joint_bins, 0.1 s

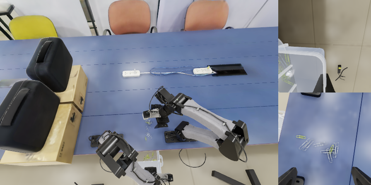R joints 41 51 38 -60 -24 -56, 82 -63 102, -7 48 -87, 99 17 1, 92. L joints -133 117 63 -37 -12 -43, -194 -32 -60, 18 -13 -98, -98 1 -18, 2. Camera -182 19 835, 54 0 -84, -5 -100 -3

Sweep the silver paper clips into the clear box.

125 129 127 130 126 125 255 128 128 128 128 128 128 0
